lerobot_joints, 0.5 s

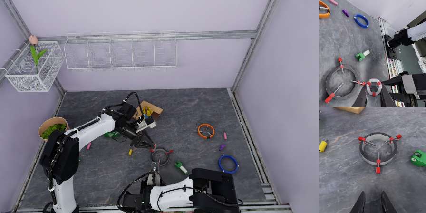R joints 84 102 52 -38 53 91, 164 -39 46, 79 -7 -61, -12 -99 -3, 25. L joints -31 113 86 -51 62 38, 268 -30 148, -37 -82 -44, -82 6 57, 20. Camera -106 -60 888, 63 -1 -78, -2 -100 -1
{"right_j1.pos": 84.2, "right_j2.pos": 102.0, "right_j3.pos": 51.8, "right_j4.pos": -38.4, "right_j5.pos": 52.7, "right_j6.pos": 90.5, "right_grip.pos": 27, "left_j1.pos": -30.7, "left_j2.pos": 113.4, "left_j3.pos": 86.0, "left_j4.pos": -51.0, "left_j5.pos": 62.5, "left_j6.pos": 37.8, "left_grip.pos": 22}

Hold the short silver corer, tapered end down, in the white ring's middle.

{"right_j1.pos": 84.6, "right_j2.pos": 102.4, "right_j3.pos": 50.1, "right_j4.pos": -39.2, "right_j5.pos": 55.7, "right_j6.pos": 91.3, "right_grip.pos": 26, "left_j1.pos": -34.5, "left_j2.pos": 134.4, "left_j3.pos": 104.5, "left_j4.pos": -64.8, "left_j5.pos": 59.4, "left_j6.pos": 98.9, "left_grip.pos": 0}
